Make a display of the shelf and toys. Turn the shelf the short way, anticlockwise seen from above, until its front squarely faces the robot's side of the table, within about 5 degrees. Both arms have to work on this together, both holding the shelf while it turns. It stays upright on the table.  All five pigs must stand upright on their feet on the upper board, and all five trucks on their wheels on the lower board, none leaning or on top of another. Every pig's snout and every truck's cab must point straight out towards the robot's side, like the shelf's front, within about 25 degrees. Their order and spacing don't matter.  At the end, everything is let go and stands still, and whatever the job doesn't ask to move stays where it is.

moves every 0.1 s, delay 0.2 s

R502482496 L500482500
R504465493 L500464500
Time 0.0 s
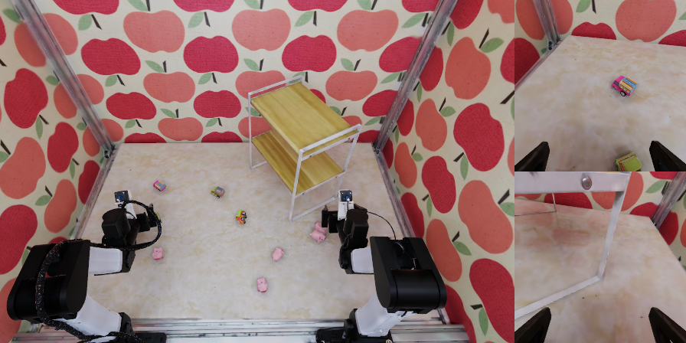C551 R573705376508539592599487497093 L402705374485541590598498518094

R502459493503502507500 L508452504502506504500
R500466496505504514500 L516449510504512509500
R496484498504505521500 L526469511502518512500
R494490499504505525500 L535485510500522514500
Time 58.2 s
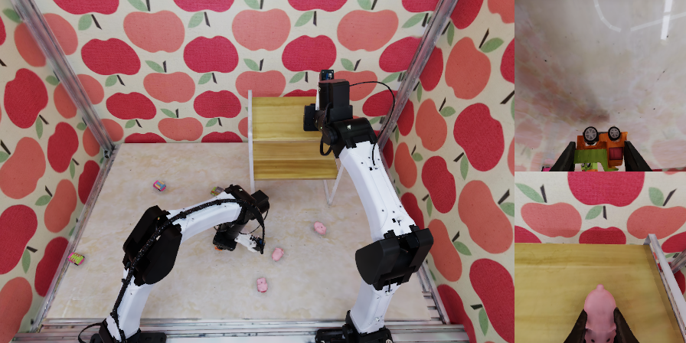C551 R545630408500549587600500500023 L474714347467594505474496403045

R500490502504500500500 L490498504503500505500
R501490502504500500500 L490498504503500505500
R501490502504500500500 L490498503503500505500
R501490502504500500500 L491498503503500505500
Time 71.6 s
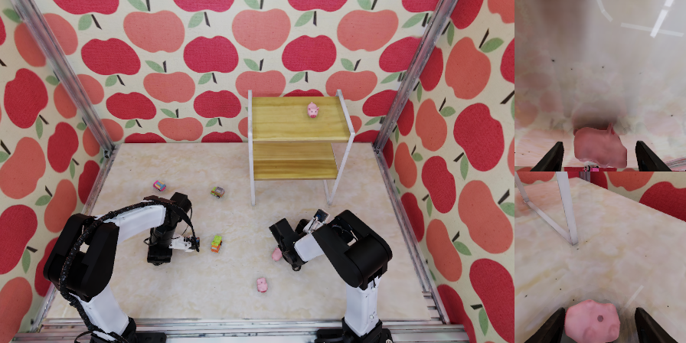C551 R558719363564543564572497430065 L422720339464593494515499401067

R497503505500498504491 L499507498498500501491
R497503505500498504491 L499507498497500501491
R498503504499499504491 L499506498497500501491
R498503504499499503491 L499506498498500501491
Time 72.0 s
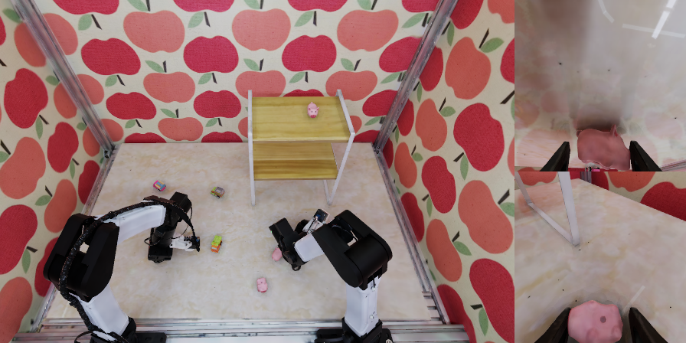C551 R558719363563542565572498431052 L422720340464593495515500401054

R498504504499499503491 L499506498498500501491
R498504504499499503491 L499506498497500501491
R498504504499499503491 L499506498497500501491
R498503504499499504491 L499505498497500501491
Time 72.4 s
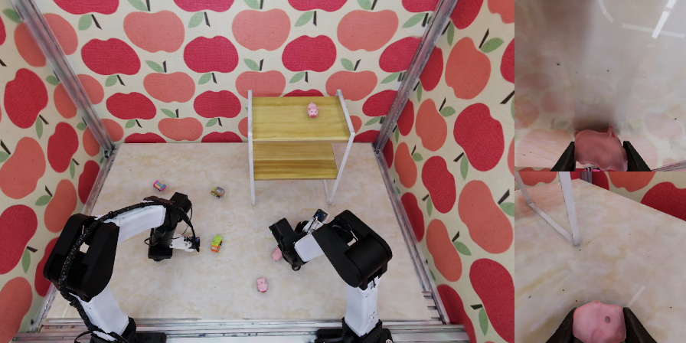C551 R558719363563542565572498431039 L422720340464593495515500401040

R498503504499499504491 L499505499498500501491
R498503504499499503491 L499505499498500501491
R498502504499499503495 L499505498497500501495
R498502504499499503495 L499505498497500501495
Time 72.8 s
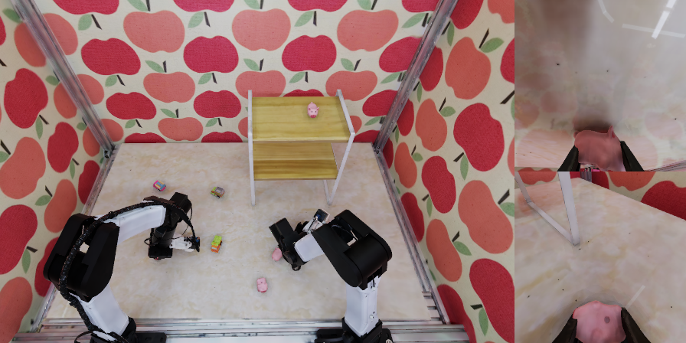C551 R558720363563543565572498431036 L422720340464593495515500401035

R498502504499499503495 L499505499498500501495
R498502504500499503506 L499505499498500501506
R497487504497497503500 L499497499498499498500
R497472503495495503500 L499488499499498496500
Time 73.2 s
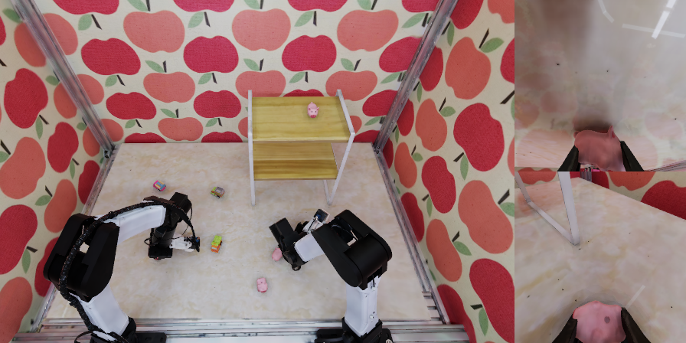C551 R558720363563543564572498431035 L422720340464593495515500401035

R487463498489490504500 L500486499502497489500
R476460493485487505500 L502484500505497483500
R478475493486488503500 L503489500504498485500
R472489485482487502500 L505495499503499484500
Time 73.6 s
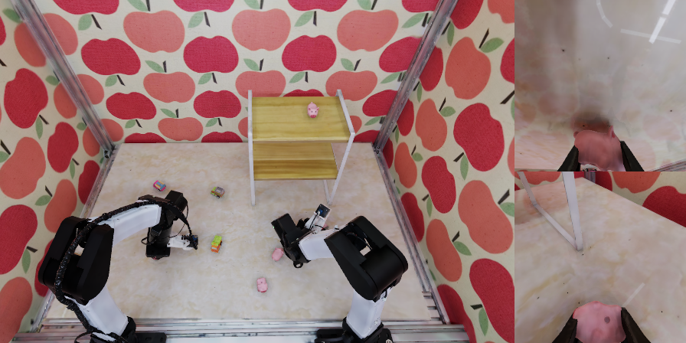C551 R557712363559547565575497434035 L421718339470595495518501402035

R468498478479486501500 L507499500504499482500
R469496481483488502500 L507499501504499484500
R466493481484488503500 L507496504506498483500
R466494478483488504500 L509495506507499481500
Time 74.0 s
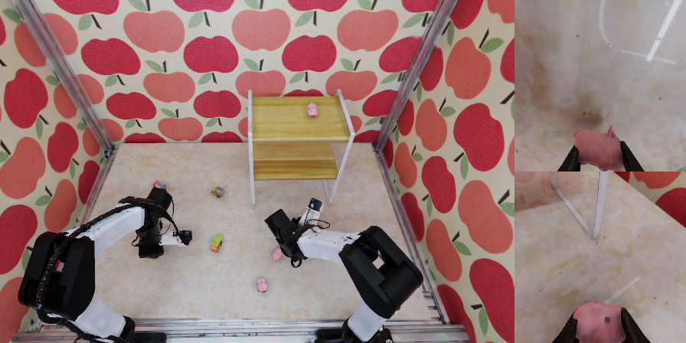C551 R547708359550560563584486447035 L420715338486599499523502403035

R470495481486490504500 L508497504506499483500
R466496479485489505500 L508496505506499481500
R465496478484489505500 L510495506507499479500
R469495481486491505500 L509496506506499482500
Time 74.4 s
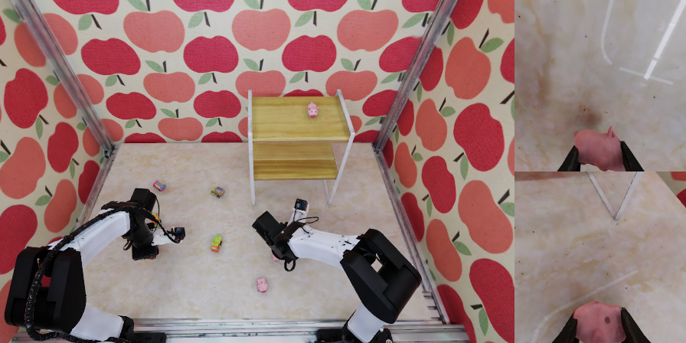C551 R540708354543568560589480459035 L420714338499600503527504404035

R466497480485490505500 L510494506508499481500
R466500476482489504500 L512492507509500479500
R470501479484490503500 L510493506508500482500
R467501477482488503500 L510492507508499481500
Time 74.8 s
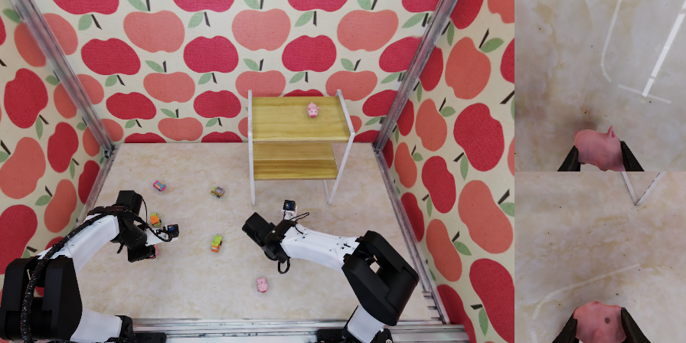C551 R530706349535576554593478471035 L421713338515598509531504405035

R465501475481487502500 L511491508509500479500
R469500478483489502500 L510492507508500481500
R466500476482488502500 L509491507509500480500
R466500473481487502500 L511489508510500478500
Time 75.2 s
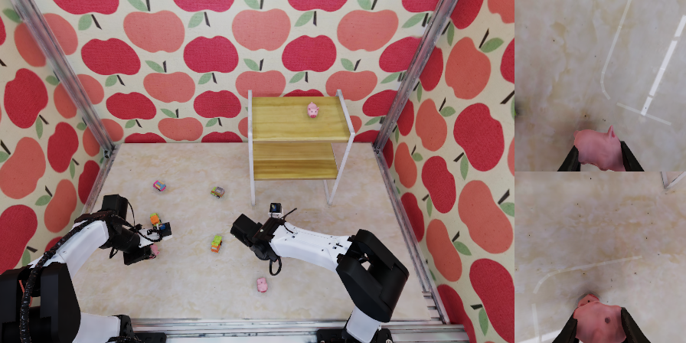C551 R518706343526585545596477486035 L421711338532593516537503407035

R471499476483488502500 L509490507509500481500
R467499474482487503500 L509489507510499480500
R466499473480486502500 L509487507511500478500
R470499476483488502500 L508488507510500480500
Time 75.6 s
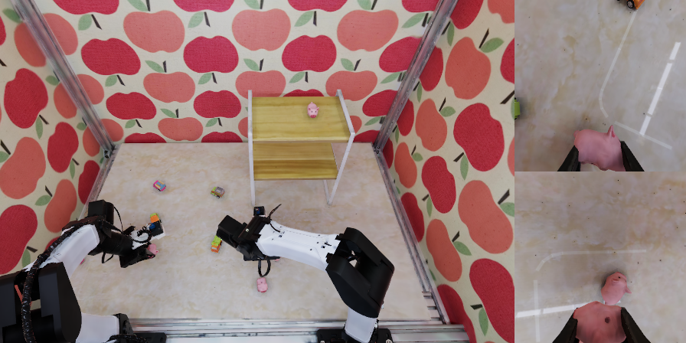C551 R510706338521591537598478498035 L421710338544587522541502409035

R467499473482487502500 L507488507511500479500
R467498470480486502500 L508489506511500477500
R471497475482488502500 L507492504509500480500
R469498472481487502500 L506494504509499479500
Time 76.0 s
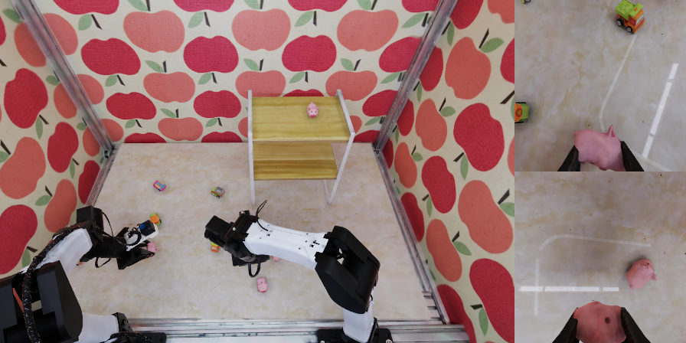C551 R499706332516596524597480514035 L421708338557576531545503411035

R469498469480486502500 L506494505510499477500
R472497472482488502500 L504495505509499479500
R470498470481486502500 L505496505510499479500
R470498468479486501500 L506496505511499478500
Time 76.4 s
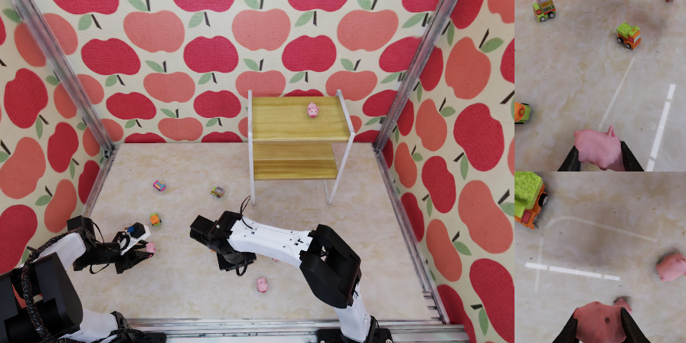C551 R488707327512599511595486528035 L420708338567564537549499413035

R473498472482487501500 L506497504510499480500
R475501471482488501500 L505503505508500485500
R481502471483489501500 L505506506508501491500
R481502474484490501500 L504509506506500493500
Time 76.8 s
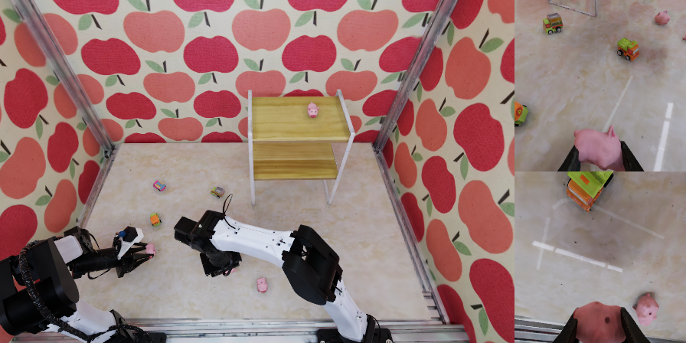C551 R479707321510599499591491540035 L421710338575552541550497413035

R483502476485491501500 L503509505505500494500
R489503480489493501500 L503504505505500495500
R495505484491495501500 L502500505504500495500
R498505486493497500500 L503497505504500494500
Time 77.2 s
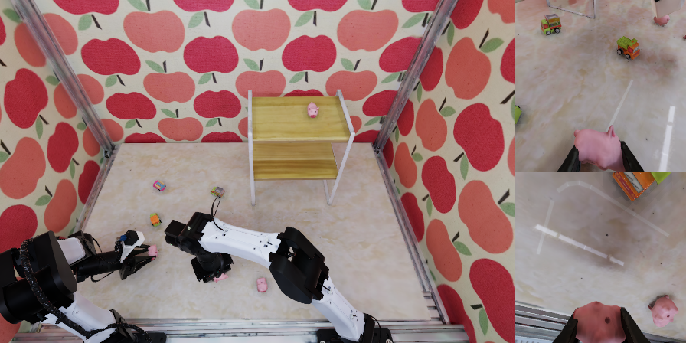C551 R474710318510599491588495547035 L421714338576550542549498413035

R499508488494497500500 L503497504503500494500
R499510488495498500500 L503497503502499494500
R499511489495498500500 L503496503502499494500
R498511489495498500500 L503496503502499494500
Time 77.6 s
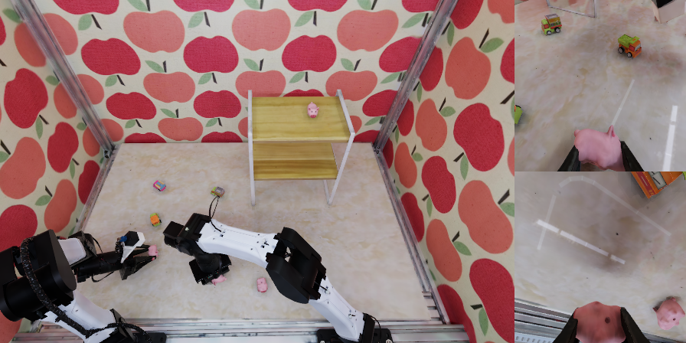C551 R474711317510599489587496549035 L421714338576550543549500413035

R498509489495498501500 L503496503502499494500
R498507489495498500500 L504496503502499494500
R499504489495498500500 L504496502501499493500
R498502490496498501500 L504495502501499493500
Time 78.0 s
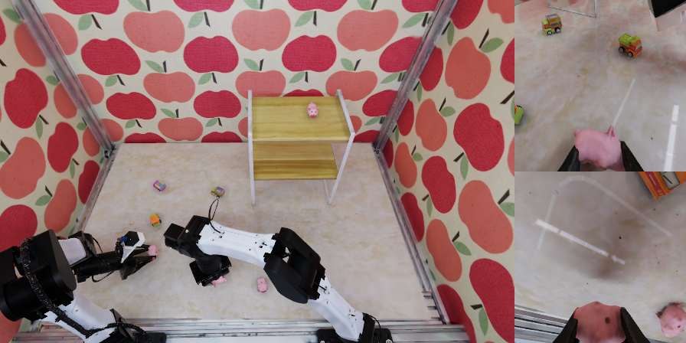C551 R474713317510599489587496549035 L421714338576550543549500413035

R498501490496498501500 L504495503501499493500
R498501490496498501500 L503495503501499493500
R499501490496498500500 L503495503501499493500
R500501490495498500500 L503495503501499493500
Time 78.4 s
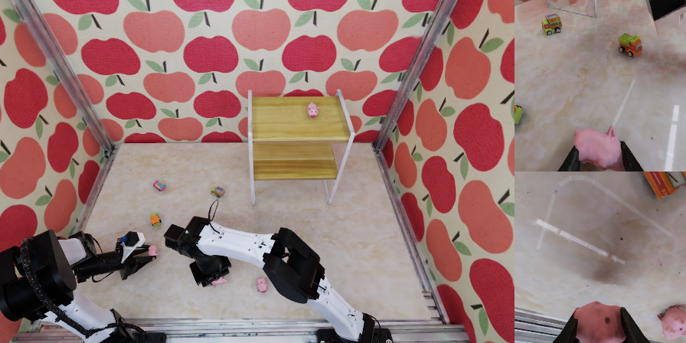C551 R473714317510599489587496549035 L421715338576550543549501413035

R500501490495499500500 L504495503501499493500
R500501490495499500500 L503495503501499493500
R500501490495499500500 L503496502501499494500
R500501490496499500500 L502496502501500495500
R500501490496499500500 L502496502501500496500
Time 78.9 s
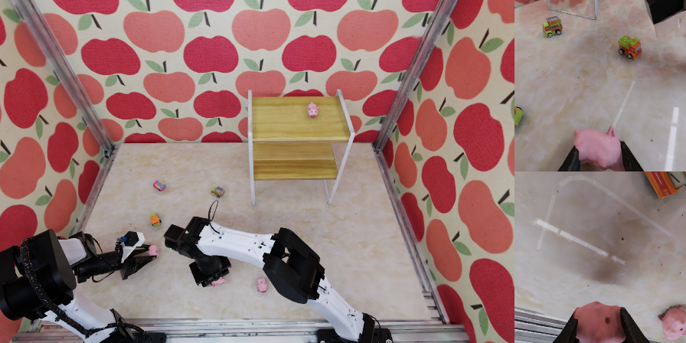C551 R473714317510599489587497549035 L421714338576548543549500413035

R500501491496499500500 L502497502501500496500
R501501492496499500500 L502496502501500496500
R501501492496499500500 L502496502501500496500
R501501492497499500500 L502496502501500496500
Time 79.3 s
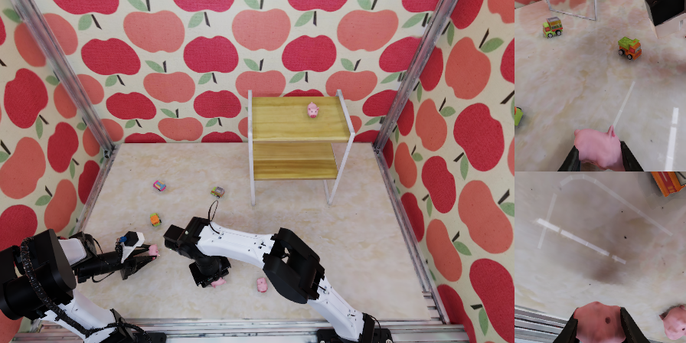C551 R473714316510599488587497549035 L421714338576548543549500413035

R501501493497499500500 L502496502501500496500
R501501493497499500500 L502496502501500496500
R500500493497499500500 L502497502501500496500
R500500493497499500500 L501497502
